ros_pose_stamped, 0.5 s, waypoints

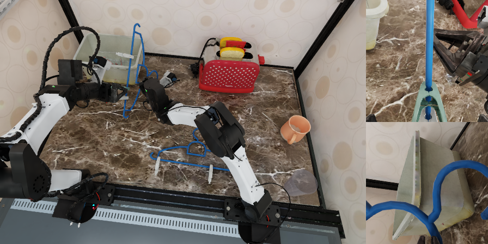R 460 161 139, 86 47 -21, -5 -33 -94, 6. L 348 242 196, 64 -49 -59, -37 -87 32, 84. Camera -148 -47 837, 51 3 -86, 11 -99 3
right_pose: {position: {x: 0.4598, y: 0.1606, z: 0.1393}, orientation: {x: -0.717, y: 0.301, z: -0.391, w: 0.493}}
right_gripper: {position: 0.0065}
left_pose: {position: {x: 0.3476, y: 0.2417, z: 0.1962}, orientation: {x: 0.886, y: -0.110, z: 0.388, w: 0.229}}
left_gripper: {position: 0.0837}

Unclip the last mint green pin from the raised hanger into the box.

right_gripper: {position: 0.0000}
left_pose: {position: {x: 0.3538, y: 0.2381, z: 0.1940}, orientation: {x: 0.885, y: -0.112, z: 0.391, w: 0.228}}
left_gripper: {position: 0.0537}
